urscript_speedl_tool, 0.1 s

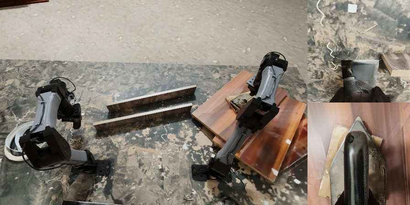R 561 729 489, 29 96 3, 52 -13 -85, 23. L -409 759 348, 0 100 -1, 97 0 24, 40. Camera 897, 0 86 51, 100 0 0

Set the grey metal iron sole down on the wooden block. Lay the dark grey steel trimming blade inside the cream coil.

speedl(in_tool([0.000, -0.001, 0.008, 0.00, 0.00, 0.00]), a=5) # right
rq_move(255) # right
speedl(in_tool([0.016, -0.080, 0.004, -0.02, 0.01, -0.06]), a=5) # left
rq_move(255) # left
